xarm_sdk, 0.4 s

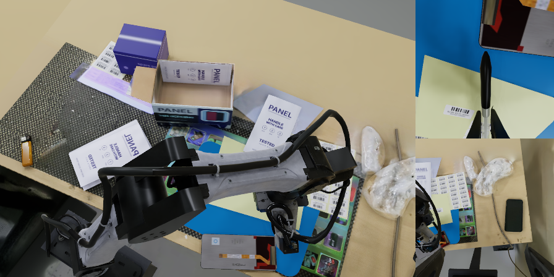R 273 -271 307, 47 1 -88, 2 -100 0, 92. L 286 -38 37, -6 6 -100, -59 80 8, 9. Camera 69 -6 780, 35 20 -92, 50 -87 0
right.set_servo_cartesian([273.5, -270.9, 306.8, -180.0, -28.3, 0.9])
right.set_gripper_position(850)
left.set_servo_cartesian([285.9, -37.9, 37.2, 175.5, -0.6, -143.6])
left.set_gripper_position(81)

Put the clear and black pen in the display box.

right.set_servo_cartesian([273.6, -270.9, 306.9, -180.0, -28.4, 0.9])
left.set_servo_cartesian([319.1, 4.3, 116.1, 180.1, -2.5, -123.4])
left.set_gripper_position(0)
